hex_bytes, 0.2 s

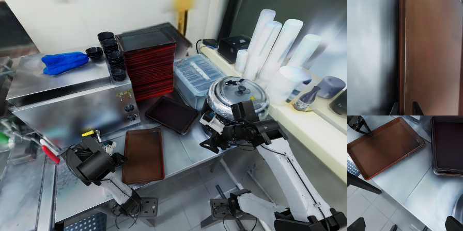R 147 536 339, -61 72 32, 47 1 88, 86. L -260 809 355, 54 71 45, 75 -65 11, 16. Camera 829, 1 76 65, 100 -2 0

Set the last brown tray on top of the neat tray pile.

8008008008008008001497FE8067FB7FF7FA7F2D63
